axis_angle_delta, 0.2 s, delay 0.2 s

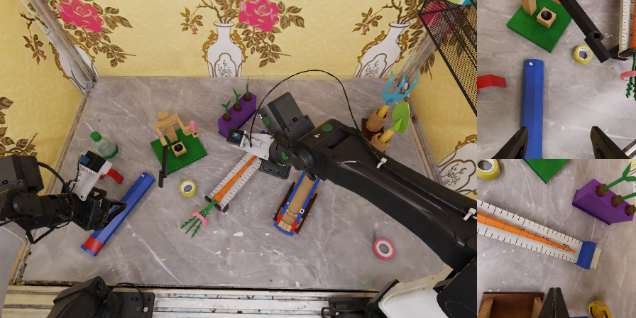R 335 -59 168, 44 26 -86, 89 -29 36, 0. L 221 304 145, 45 -37 -81, -48 -87 13, 63. Camera 10 -9 726, 49 3 -87, 2 -100 -2

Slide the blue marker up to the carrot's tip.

right position: 5.9 -0.6 -0.9; rotation: 0.85 0.34 -0.39 14.6
left position: 0.6 2.3 -2.5; rotation: -0.30 -0.93 -0.19 7.7; gripper: 6.4
